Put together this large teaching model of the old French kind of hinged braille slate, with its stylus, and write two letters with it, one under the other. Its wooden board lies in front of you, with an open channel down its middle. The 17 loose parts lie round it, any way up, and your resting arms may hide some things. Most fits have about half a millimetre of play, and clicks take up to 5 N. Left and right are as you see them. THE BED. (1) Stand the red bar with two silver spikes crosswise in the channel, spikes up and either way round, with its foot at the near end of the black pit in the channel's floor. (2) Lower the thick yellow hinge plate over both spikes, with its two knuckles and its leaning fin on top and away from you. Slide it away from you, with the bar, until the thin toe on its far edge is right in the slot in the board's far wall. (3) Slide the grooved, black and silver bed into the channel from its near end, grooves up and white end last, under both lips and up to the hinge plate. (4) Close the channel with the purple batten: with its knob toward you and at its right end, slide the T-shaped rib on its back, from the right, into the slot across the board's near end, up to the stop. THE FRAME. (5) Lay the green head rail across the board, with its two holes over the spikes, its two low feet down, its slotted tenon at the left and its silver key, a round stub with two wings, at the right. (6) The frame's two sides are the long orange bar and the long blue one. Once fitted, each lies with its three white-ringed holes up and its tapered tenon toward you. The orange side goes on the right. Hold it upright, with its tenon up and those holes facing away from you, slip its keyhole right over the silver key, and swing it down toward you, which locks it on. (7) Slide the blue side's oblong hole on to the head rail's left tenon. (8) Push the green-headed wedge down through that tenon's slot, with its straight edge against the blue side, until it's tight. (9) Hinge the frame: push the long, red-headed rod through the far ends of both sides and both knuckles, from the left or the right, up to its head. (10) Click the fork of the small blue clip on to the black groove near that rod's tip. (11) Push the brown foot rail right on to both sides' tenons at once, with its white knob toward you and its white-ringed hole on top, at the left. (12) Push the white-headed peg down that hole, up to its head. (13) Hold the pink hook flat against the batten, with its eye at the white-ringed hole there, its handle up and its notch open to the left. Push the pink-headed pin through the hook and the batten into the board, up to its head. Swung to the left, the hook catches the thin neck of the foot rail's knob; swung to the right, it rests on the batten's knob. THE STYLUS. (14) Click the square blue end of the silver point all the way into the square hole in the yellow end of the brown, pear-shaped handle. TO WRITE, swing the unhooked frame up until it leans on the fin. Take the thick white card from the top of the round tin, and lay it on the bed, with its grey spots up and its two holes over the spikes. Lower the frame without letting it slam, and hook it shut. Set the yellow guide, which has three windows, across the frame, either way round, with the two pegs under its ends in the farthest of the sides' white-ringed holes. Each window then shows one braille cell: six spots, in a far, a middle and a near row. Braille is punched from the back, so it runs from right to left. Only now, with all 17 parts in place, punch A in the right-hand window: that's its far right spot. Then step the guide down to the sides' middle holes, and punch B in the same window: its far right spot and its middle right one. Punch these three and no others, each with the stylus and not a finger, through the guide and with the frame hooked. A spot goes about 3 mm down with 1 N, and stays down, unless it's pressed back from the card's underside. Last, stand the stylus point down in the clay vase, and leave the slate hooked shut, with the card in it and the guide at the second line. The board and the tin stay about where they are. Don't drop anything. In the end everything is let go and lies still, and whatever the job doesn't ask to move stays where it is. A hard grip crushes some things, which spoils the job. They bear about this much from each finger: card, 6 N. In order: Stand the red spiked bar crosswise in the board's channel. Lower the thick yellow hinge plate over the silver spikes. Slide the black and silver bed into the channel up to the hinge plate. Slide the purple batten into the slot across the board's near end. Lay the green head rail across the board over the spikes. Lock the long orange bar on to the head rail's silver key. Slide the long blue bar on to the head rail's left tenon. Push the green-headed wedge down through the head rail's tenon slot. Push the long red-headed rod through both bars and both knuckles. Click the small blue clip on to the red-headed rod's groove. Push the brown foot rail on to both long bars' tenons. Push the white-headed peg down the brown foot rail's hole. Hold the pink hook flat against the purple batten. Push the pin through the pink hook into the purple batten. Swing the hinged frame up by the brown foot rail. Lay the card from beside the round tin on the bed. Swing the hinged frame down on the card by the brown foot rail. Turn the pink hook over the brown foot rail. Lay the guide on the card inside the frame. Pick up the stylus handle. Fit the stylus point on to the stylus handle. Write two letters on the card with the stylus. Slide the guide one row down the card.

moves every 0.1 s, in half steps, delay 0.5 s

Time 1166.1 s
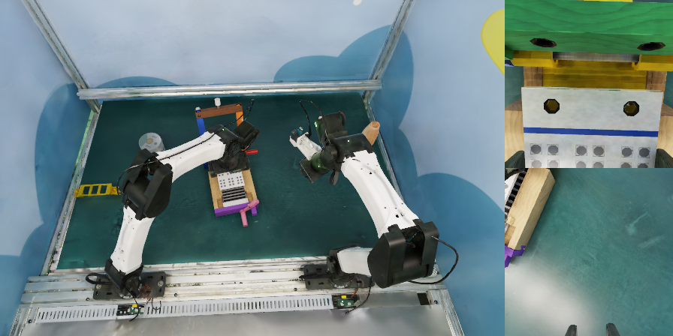C558 R537694367474590534580500561018 L478724385492596526596501527084

L500516500
L498512502500500502500
L498510500
L498510500
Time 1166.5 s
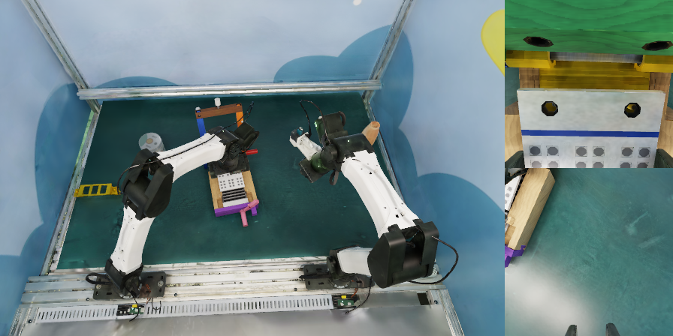C558 R537694367474590534580500561018 L479725386493596526596500527084

L498508500
L498506500
L498506500
L498506500
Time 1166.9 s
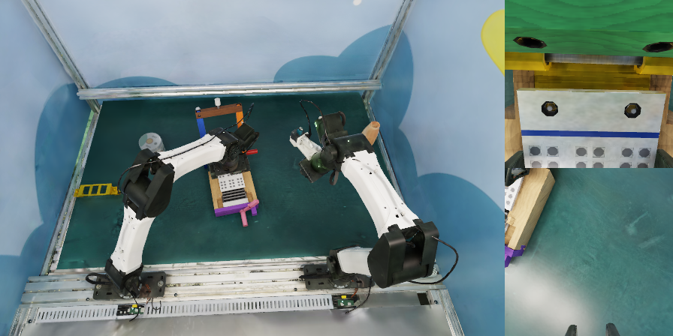C558 R537694367474590534580500561018 L479726386493596527596499527084

L498506500
L498506500
L498504500
hold
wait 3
